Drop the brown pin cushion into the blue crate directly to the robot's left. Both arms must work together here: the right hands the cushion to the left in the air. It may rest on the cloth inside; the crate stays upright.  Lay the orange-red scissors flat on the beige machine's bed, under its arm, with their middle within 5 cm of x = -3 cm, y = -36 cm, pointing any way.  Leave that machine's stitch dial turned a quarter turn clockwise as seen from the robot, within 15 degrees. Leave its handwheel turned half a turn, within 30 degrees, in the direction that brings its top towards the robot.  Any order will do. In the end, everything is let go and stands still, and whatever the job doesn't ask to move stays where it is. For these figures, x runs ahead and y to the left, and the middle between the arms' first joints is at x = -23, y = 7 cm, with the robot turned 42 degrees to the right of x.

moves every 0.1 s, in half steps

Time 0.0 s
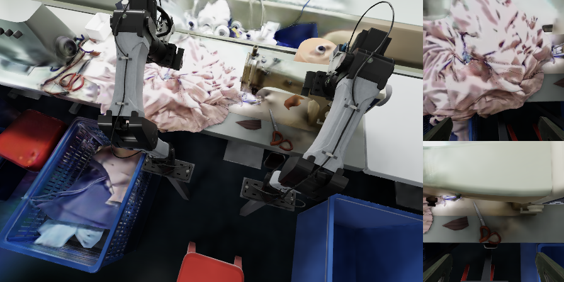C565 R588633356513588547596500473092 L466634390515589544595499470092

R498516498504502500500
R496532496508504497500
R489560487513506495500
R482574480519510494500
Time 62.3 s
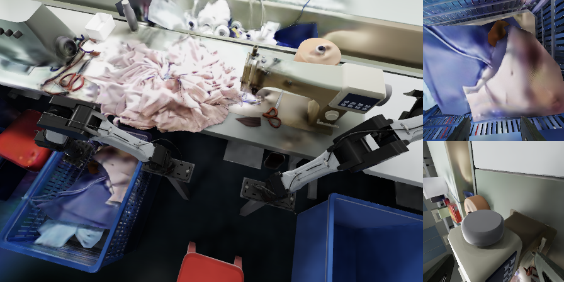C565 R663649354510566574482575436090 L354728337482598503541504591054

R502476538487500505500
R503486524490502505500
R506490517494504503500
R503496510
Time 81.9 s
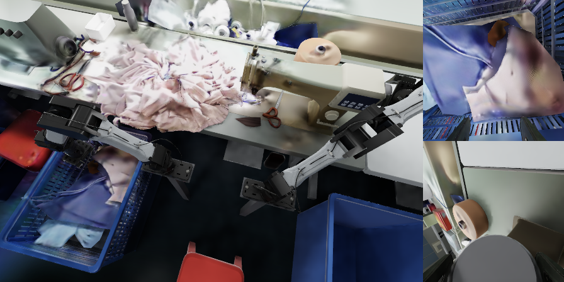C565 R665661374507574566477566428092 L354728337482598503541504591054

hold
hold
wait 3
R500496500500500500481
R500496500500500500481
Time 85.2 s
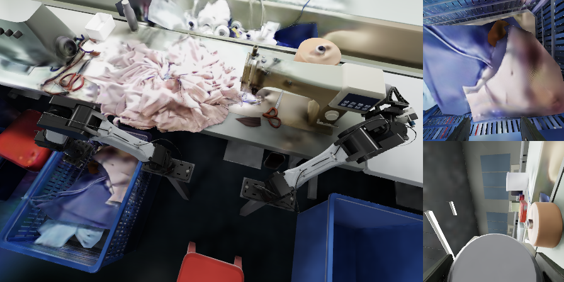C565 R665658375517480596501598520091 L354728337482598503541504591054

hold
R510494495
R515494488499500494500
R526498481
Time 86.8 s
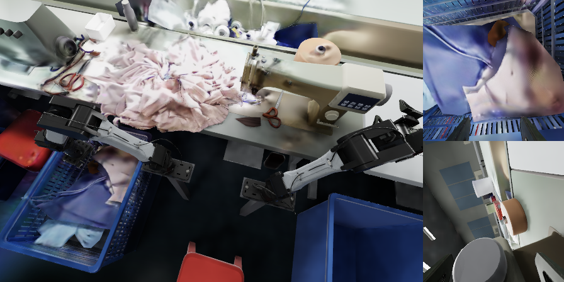C565 R671666362515521597470594485091 L354728337482598503541504591054

R493414475458488462500
R496406486457488456500
R499410492455490457500
R492426503454492465500
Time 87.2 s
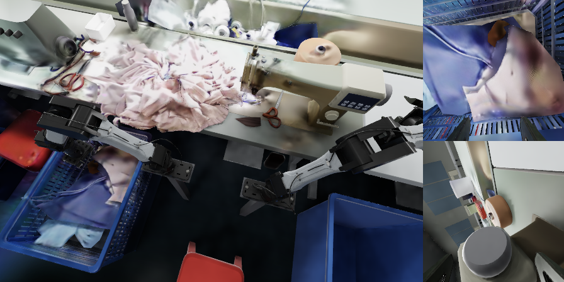C565 R669657359510543590471587461091 L354728337482598503541504591054

R486444516453492473500
R477470529454490483500
R477490533455492489500
R485506526457494495500
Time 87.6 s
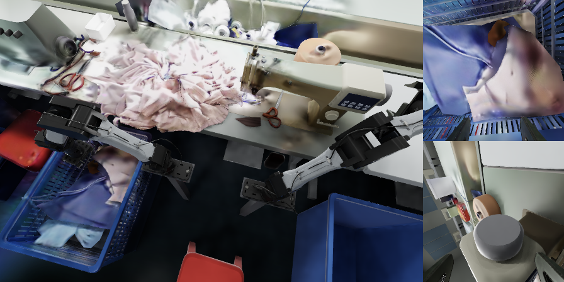C565 R665649362508562578476577441091 L354728337482598503541504591054

R490510519461496496500
R498506514469498495500
R501506512473498495500
R501504508483498494500
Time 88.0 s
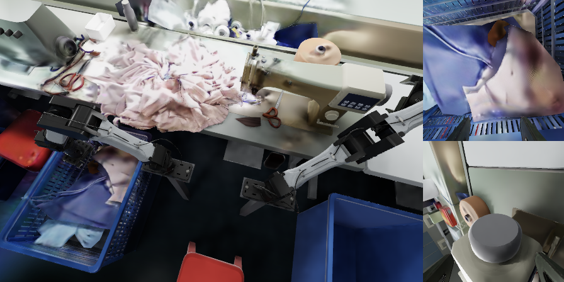C565 R664650364507573567475567430091 L354728337482598503541504591054

R501506506489496495500
R494504505494496497500
R494504505496496496500
R493504507496496498500
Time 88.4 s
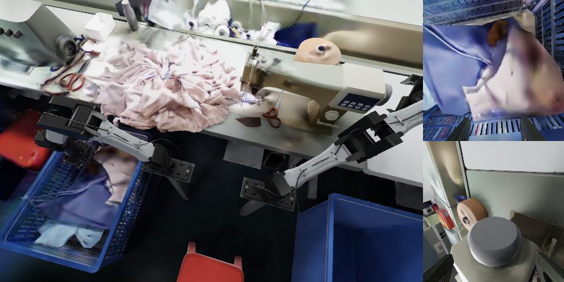C565 R665650364508575566476565428091 L354728337482598503541504591054

R491504507498496498500
R491502507
R492502505
R492502501
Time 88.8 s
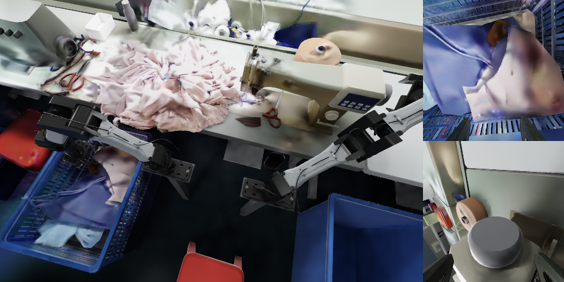C565 R665650365507575565477565427091 L354728337482598503541504591054

R496502498
R496500498
R498492498
R498492498
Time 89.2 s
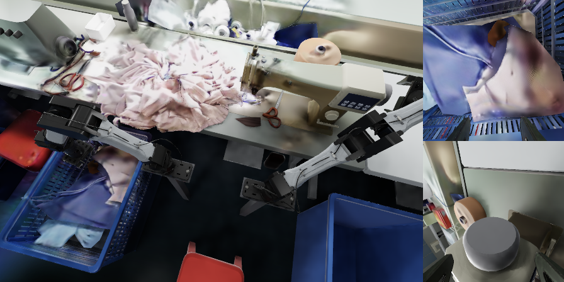C565 R664652365506576565477564427091 L354728337482598503541504591054

R498490498
R498488498
R498486498
R498486498
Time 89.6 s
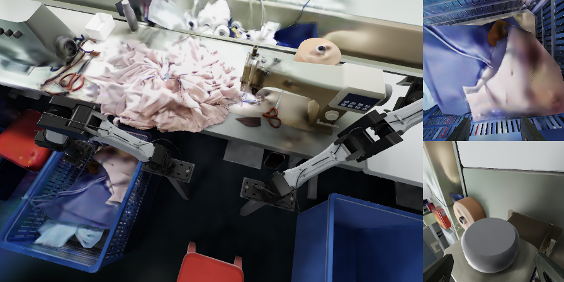C565 R664652365506576564477564427091 L354728337482598503541504591054

R498486498
R498490500
R500496500
hold
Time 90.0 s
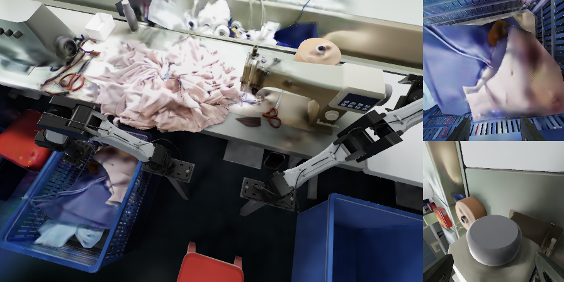C565 R664650365507576565478565427091 L354728337482598503541504591054

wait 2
R500508504
R501512510
R500518516
R498520520
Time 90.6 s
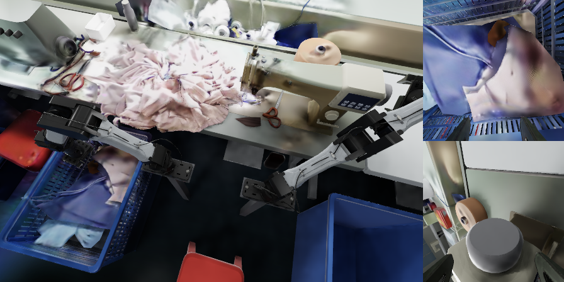C565 R665652366508575566479565427091 L354728337482598503541504591054

R498524522
R498526520
R500526518
R498526516
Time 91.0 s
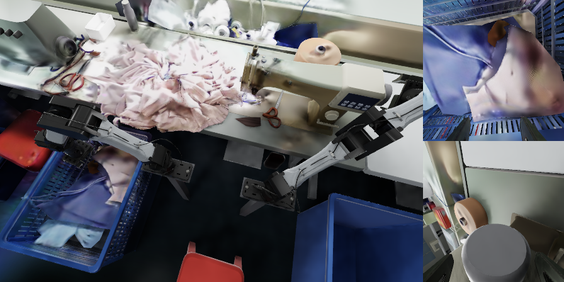C565 R665656370507575566479566427091 L354728337482598503541504591054

R500522516
R498522516
R500518514
R499520510496502504500
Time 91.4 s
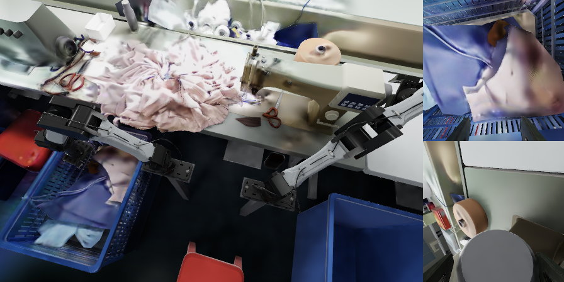C565 R665658373507575566479566427091 L354728337482598503541504591054

R499516508
R503514506
R502514504
R502512502
